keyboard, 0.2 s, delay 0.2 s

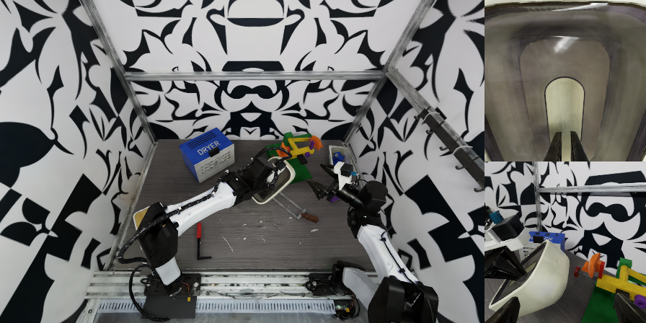R 273 608 426, -73 -1 68, 68 -4 73, 91. L 106 689 447, 46 68 57, 61 22 -76, 10. Camera 894, 0 78 62, 100 0 0

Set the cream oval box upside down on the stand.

R> a8 r1 w2 k4 q1 j4 L> d7 r12 w5 i1 q2 l5 z26
